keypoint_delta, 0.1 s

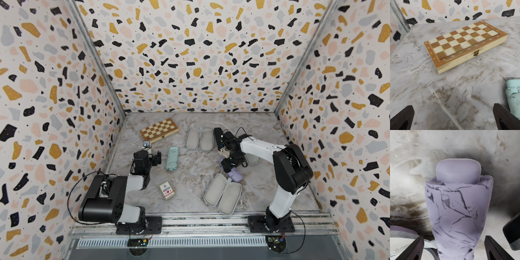R 211 824 420, 0 100 -1, 82 1 57, 71. L -248 788 494, -10 44 89, 99 7 8, 94. Camera 870, 1 77 64, 100 -1 0

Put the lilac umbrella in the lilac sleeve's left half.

R500513499497500499504500504
